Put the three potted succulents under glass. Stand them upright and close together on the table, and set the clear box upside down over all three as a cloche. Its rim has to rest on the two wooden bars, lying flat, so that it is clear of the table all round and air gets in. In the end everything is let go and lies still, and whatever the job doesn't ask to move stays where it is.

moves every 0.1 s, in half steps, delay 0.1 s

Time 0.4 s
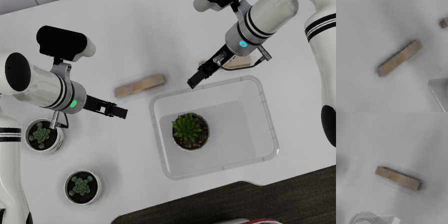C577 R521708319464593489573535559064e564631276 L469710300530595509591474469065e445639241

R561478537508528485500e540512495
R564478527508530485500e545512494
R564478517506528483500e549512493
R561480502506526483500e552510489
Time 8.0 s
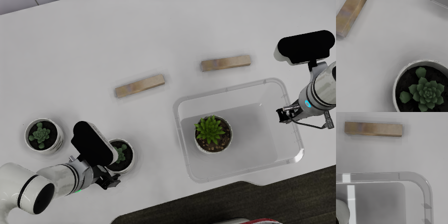C577 R567715295500600500598500521012e603638258 L466742275523595521567500425058e424645214

R516500500 L528498523
R518500500 L526500520
R518500500 L526498522
R518500500 L526498520
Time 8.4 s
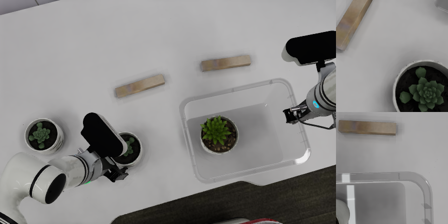C577 R570715295500600500598500521012e606637257 L470742279523595521567500425058e427645218

R516500500 L528498521
R516500500 L528500521
R518500500 L528498521
R518500500 L528498521
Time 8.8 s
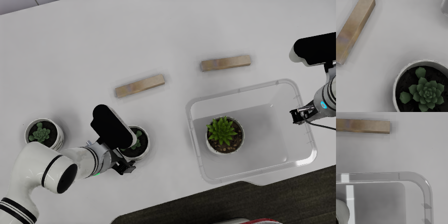C577 R573715295500600500598500521012e608637256 L475742283523595521567500425058e431646222

R518500500 L528498521
R518500500 L526500522
R518500500 L524498520
R518500500 L521498515e509490525
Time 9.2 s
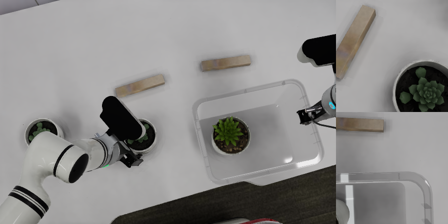C577 R576715294500600500598500521012e610636254 L478742286522595521567500425058e433645226

R510500500500500500514 L508494502e491490510
R504500501500500500511 L489490493
R500494502500500500509 L478488487
R500490502 L477490482
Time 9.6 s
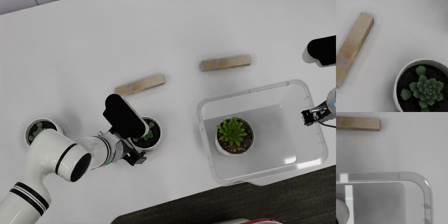C577 R578715294500600499598500521021e611636254 L479741286523595521566500425058e432644227

R500484502 L480486487
R500482502 L482482488
R500480502 L484480488
R500480502 L484480490
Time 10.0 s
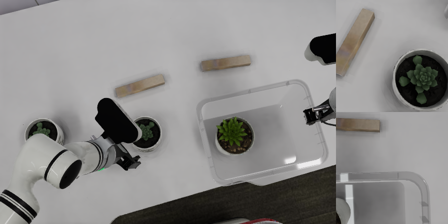C577 R578712294500600499598500521021e611634254 L476737283524595521566500425058e428643224

R500480502 L484480490
R500480502 L486478491
R500480502 L484480488
R499480504 L484480490
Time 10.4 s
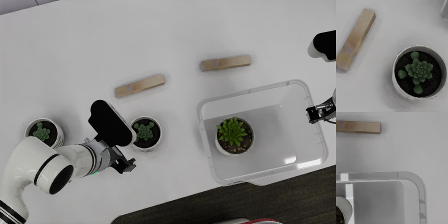C577 R578708294500600499598500521021e612633255 L474733281523595521566500425058e424642222

R499480504 L484480488
R498480501 L486478491
R498482501 L486480489
R500482502 L486480491
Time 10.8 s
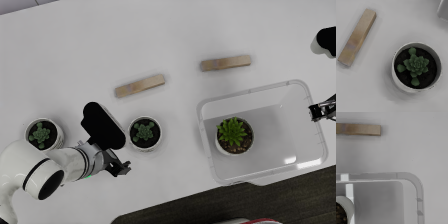C577 R578704294500600499598500521021e613632256 L471728279523595521566500425058e421641220

R500488502 L489488493
R500494502 L494496499
hold
hold
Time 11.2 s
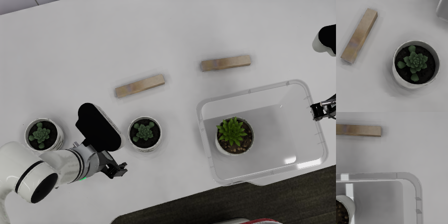C577 R578703295500600500598500521021e613631257 L470727278523595521566500425058e419639219

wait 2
L496500499e498500500
L486502499500502502500e496496499
L472506498499506504500e490492498
L457510500499510504500e484488498
L444510501499514504500e480484497
L432508503501514506500e476480497
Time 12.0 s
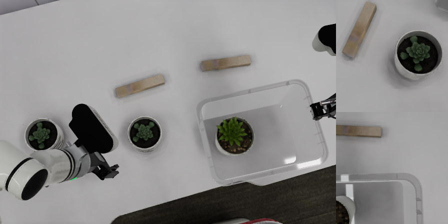C577 R578703295500600500598500521021e613631257 L463729278522596518560501420058e417638219

L423506505501514506500e474478496
L416502507503516507500e474474498
L411498510504516507500e472472498
L408494516504516507500e472470496
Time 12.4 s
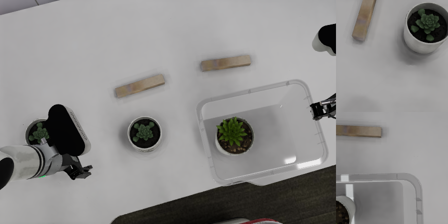C577 R578703295500600500598500521021e613631257 L448729279521596517548505413058e412633218

L406490517506514508500e474470496
L407484521508512508500e475470494
L409480522510512509500e475470494
L411478522510512509500e477470493
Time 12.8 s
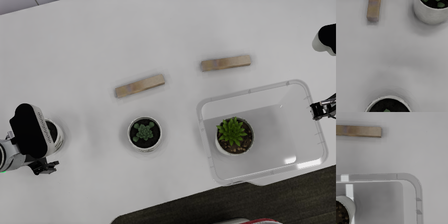C577 R578703295500600500598500521021e613631257 L430727282518596520537512408058e407627217

L419476522511510507500e481472494
L428476520509508506500e483476494
L441478517509506506500e487480495
L456482514507504506500e491484496
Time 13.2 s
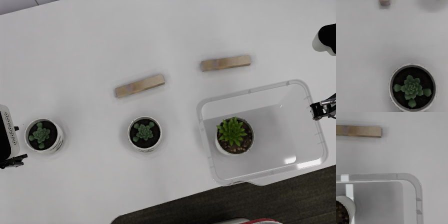C577 R578703295500600500598500521021e613631257 L416722286515596525529520407058e404623216

L471488510e495490497
L487494505e498496500
L498498501
hold
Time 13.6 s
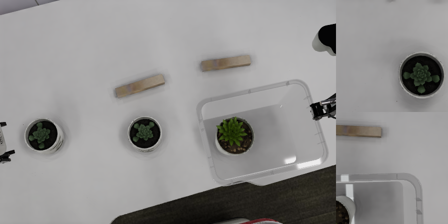C577 R578703295500600500598500521021e613631257 L413721287514595527529522407058e403622216

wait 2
R498502500e500502498
R495506497502506500500e499504496
R488510491502512500500e497508493
R480514487502516500500e494512492
R473518485502520500500e490516491
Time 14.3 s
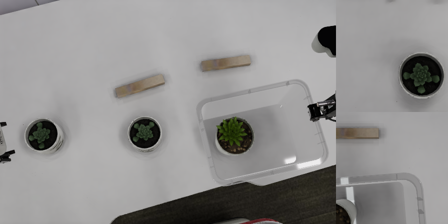C577 R576704293500600501599500512021e612633256 L413721287514595527529522407058e403622216

R465520482504524501500e488520489
R460520478505528503500e489520487
R454520477505530505500e487522485
R448518476504530507500e485522484
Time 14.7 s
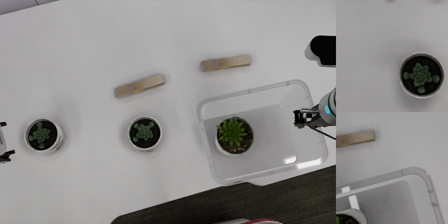C577 R570707290500600503600500494022e610635255 L413721287514595527529522407058e403622216

R442516474506532510500e483522484
R438512473506532512500e483522484
R438508473503530513500e483522484
R438504475503530515500e483520486
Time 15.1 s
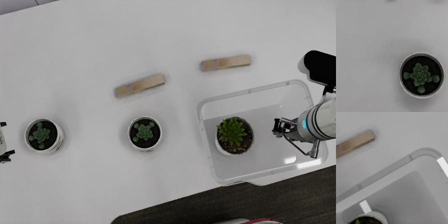C577 R558710284494600508594508467022e607640252 L413721287514595527529522407058e403622216

R440502474503530515500e485518484
R442500474501526515500e485516486
R447496480501522513500e484514488
R457496484502518511500e488512491
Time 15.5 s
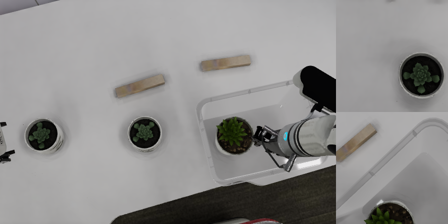C577 R547710280487599511584517449022e604643249 L413721287514595527529522407058e403622216

R468496486500512508500e492508490
R481498492501508506500e496506493
R491498496e499502496
R497500497
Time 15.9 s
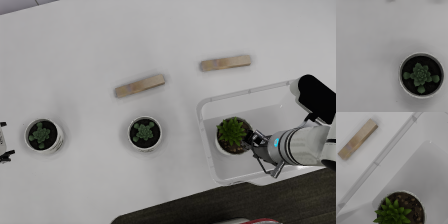C577 R543710278483598512580520444022e603644248 L413721287514595527529522407058e403622216

hold
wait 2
R501508504 L502510500
R504516509 L503520503
R510520511 L508528502
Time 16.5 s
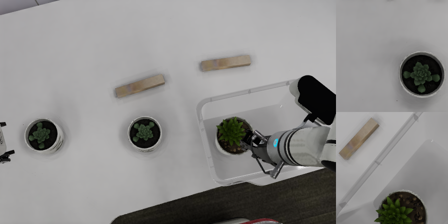C577 R542711279483598512580521444022e603644248 L412722287514595527529522407058e403622216

R512520511 L511526505
R512520511 L511526505
R512522511 L511526505
R510522509 L512528503
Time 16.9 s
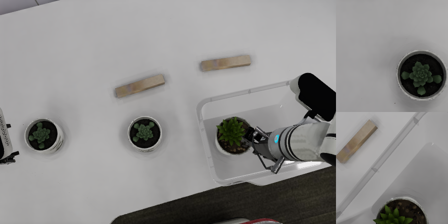C577 R544715281483598512580521444022e604644247 L413727287514595527529522407058e406625218

R510524509 L512528503
R507524506 L511526505
R507524504 L511524505
R504514501 L509516504
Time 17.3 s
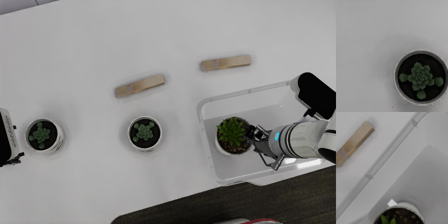C577 R545720283483598512580521444022e605644245 L414733288514595527529522407058e408628219

R502514500 L510516502
R500516500 L509518504
R500516498 L510518502
R500514500 L509514504
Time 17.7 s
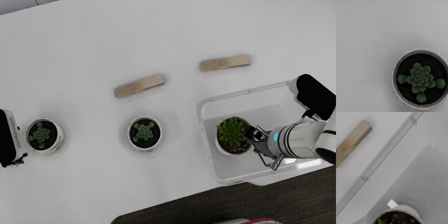C577 R546722283483598512580521443022e605645244 L415736288514595526529522407058e410630220

R500514500 L507514504
R500514498 L509514504
R500512498 L509512504
R500508500 L511508507
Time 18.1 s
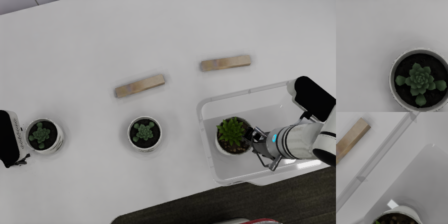C577 R546725283483598512580521443022e604645244 L416739288514596526528522407058e412631221

R500506500 L513504507
R500504500 L515502506
R500504498 L513502505
L511502505
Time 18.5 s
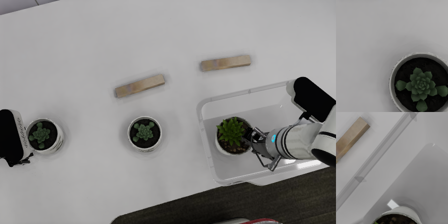C577 R546725283483598512580521443022e604645243 L417739288514595526529522407058e412632222

R500504498 L511502505
L510502502
L509502504
L509502504
